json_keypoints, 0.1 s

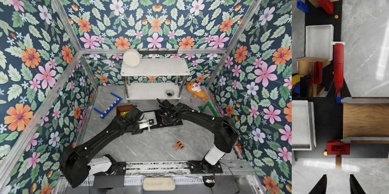R 289 -87 109, 26 3 -96, 13 -99 0, 37. L 220 108 161, 31 -35 -88, -95 -16 -27, 8. Camera -125 84 908, 63 -1 -78, -2 -100 0
{"right": {"points": [257.5, -91.0, 224.9, 285.0, -58.9, 109.1, 292.6, -115.2, 109.2]}, "left": {"points": [183.3, 150.7, 267.3, 207.0, 106.1, 157.6, 233.3, 110.4, 165.0]}}

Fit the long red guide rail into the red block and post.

{"right": {"points": [260.2, -92.1, 218.2, 286.9, -59.7, 102.2, 294.5, -116.8, 102.3]}, "left": {"points": [183.1, 150.7, 267.3, 210.8, 106.8, 158.6, 229.8, 109.9, 164.0]}}
